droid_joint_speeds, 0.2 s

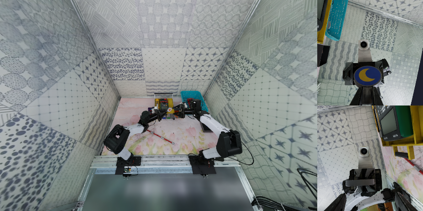R joints 12 84 60 -9 -61 71, 341 -87 254, 22 94 -26, -24 -20 -95, 65. L joints -32 92 42 56 32 -107, 336 -7 254, 44 -90 9, 20 19 96, 14. Camera -113 57 887, 63 -1 -77, -1 -100 0

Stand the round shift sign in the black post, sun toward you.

[0.15, 0.08, 0.04, 0.15, 0.12, 0.09, 0.29, 0.00, 0.00, 0.00, 0.00, 0.00, 0.00, 1.00]
